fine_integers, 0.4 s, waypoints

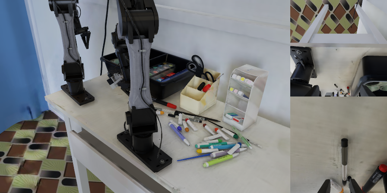R 140 -17 46, 12 -19 -97, 93 37 5, 28. L 120 392 148, 2 -31 -95, 99 11 -1, 58. Camera -363 -685 530, 55 67 -50, 77 -63 0
13961,-1692,4582,16527,24117,-1337,2831,12009,39174,14823,19329,21512,-3231,5804

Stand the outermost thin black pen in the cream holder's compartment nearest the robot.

14214,136,4978,16252,24578,-74,2784,12017,39156,14797,19367,21482,-3148,5872
